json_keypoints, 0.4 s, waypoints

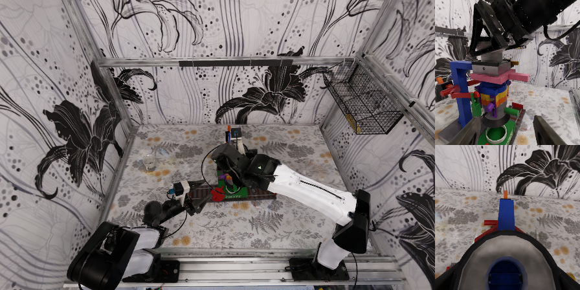R 322 -6 302, 84 1 -54, 4 -100 5, 90. L 222 104 227, 45 -87 17, -89 -46 0, 59. Camera -129 58 897, 64 0 -77, -1 -100 -1
{"right": {"points": [220.4, -7.1, 366.3, 319.2, 48.8, 299.2, 324.0, -60.5, 304.6]}, "left": {"points": [168.0, 209.0, 206.4, 187.3, 85.8, 226.6, 257.6, 122.2, 226.8]}}

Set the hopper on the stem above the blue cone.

{"right": {"points": [214.9, -12.3, 394.8, 316.2, 46.5, 333.6, 320.4, -64.2, 334.4]}, "left": {"points": [167.9, 209.0, 206.6, 187.0, 85.5, 226.6, 257.9, 122.5, 226.8]}}
